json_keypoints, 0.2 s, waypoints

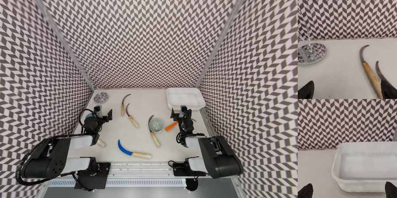R 370 -280 165, 100 1 -6, 1 -100 2, 92. L 372 296 142, 98 -6 -18, -6 -100 1, 91. Camera -42 -58 798, 63 1 -78, 0 -100 -1
{"right": {"points": [250.6, -280.8, 173.1, 369.8, -223.8, 164.5, 370.9, -335.5, 166.4]}, "left": {"points": [254.3, 303.7, 164.0, 368.5, 240.7, 142.6, 375.6, 351.3, 141.7]}}

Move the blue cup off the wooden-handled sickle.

{"right": {"points": [224.1, -257.9, 187.4, 336.4, -201.0, 152.8, 343.8, -303.4, 161.6]}, "left": {"points": [256.5, 309.8, 199.9, 366.4, 256.3, 156.6, 369.0, 354.7, 153.6]}}
